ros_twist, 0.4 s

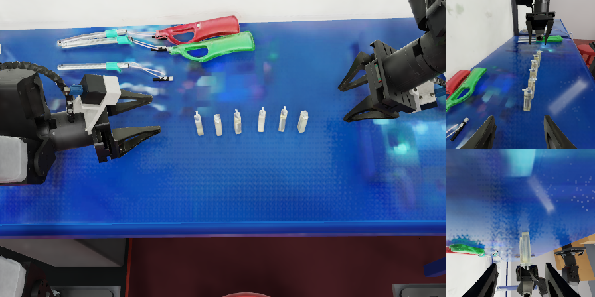R 311 -154 69, -5 62 -78, -100 -4 3, 53. L 288 158 83, 28 -94 -19, -96 -28 -1, 53. Camera -32 15 702, 39 4 -92, 0 -100 -5

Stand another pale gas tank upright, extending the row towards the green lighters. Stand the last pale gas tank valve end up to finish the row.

right_twist: {linear: {x: 0.001, y: 0.000, z: 0.001}, angular: {x: 0.00, y: 0.00, z: 0.00}}
right_gripper: {position: 0.054}
left_twist: {linear: {x: -0.001, y: 0.001, z: -0.001}, angular: {x: -0.01, y: 0.00, z: 0.01}}
left_gripper: {position: 0.054}
